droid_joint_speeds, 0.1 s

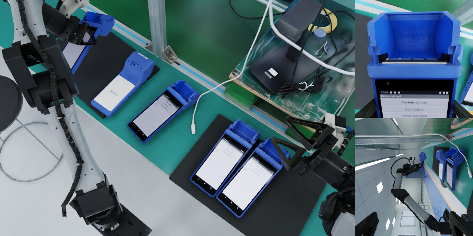R joints 11 102 48 54 -74 91, 351 2 229, 9 100 0, -2 0 -100, 93. L joints 60 135 134 -83 29 48, 308 602 149, 46 -17 -87, 12 -96 25, 81. Camera -9 7 811, 37 29 -88, 62 -79 0

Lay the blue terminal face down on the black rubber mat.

[0.00, 0.00, 0.00, 0.00, 0.00, 0.00, 0.00, -0.12, -0.82, -1.27, 0.24, 0.55, -0.35, 0.30]
